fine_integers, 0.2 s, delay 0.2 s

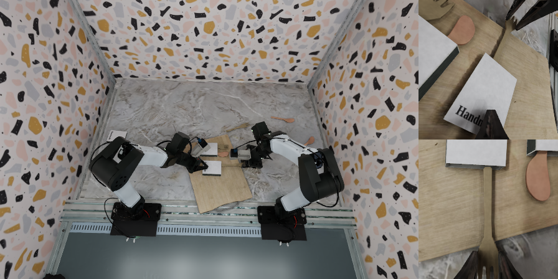R 219 -153 34, -3 42 -91, 100 5 -2, 24. L 198 22 40, -2 -80 -60, -75 -39 54, 0. Camera -190 14 960, 50 -1 -87, 2 -100 2
21889,-15345,3421,-19303,-20147,-4074,2448,19773,2192,3972,20482,-9317,4350,0

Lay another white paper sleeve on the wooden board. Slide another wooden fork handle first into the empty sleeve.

21899,-14074,3423,-19354,-20073,-4093,1018,19766,2452,3597,20764,-9310,4332,0
